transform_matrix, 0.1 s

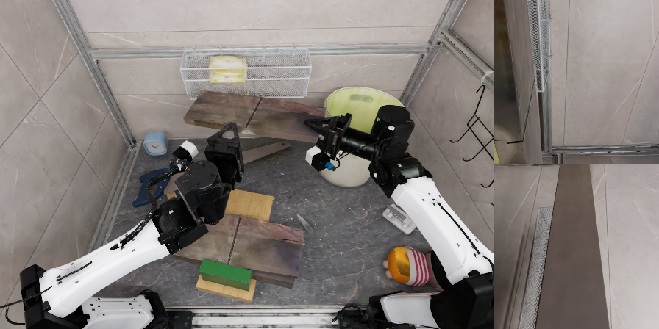R 368 -112 421, 56 82 -7, 7 4 100, 19. L 301 73 455, 97 -22 8, -6 7 100, 53. Camera -134 34 876, 64 1 -77, 0 -100 -2
right matrix: -0.825 0.066 0.562 0.368 0.565 0.042 0.824 -0.112 0.031 0.997 -0.071 0.421; gripper: 0.019
left matrix: 0.220 -0.062 0.974 0.301 0.974 0.070 -0.215 0.073 -0.055 0.996 0.076 0.455; gripper: 0.053

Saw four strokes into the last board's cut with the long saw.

right matrix: -0.830 0.042 0.556 0.365 0.557 0.031 0.830 -0.112 0.017 0.999 -0.049 0.430; gripper: 0.000
left matrix: 0.334 0.042 0.942 0.310 0.924 -0.213 -0.318 0.111 0.187 0.976 -0.110 0.367; gripper: 0.052
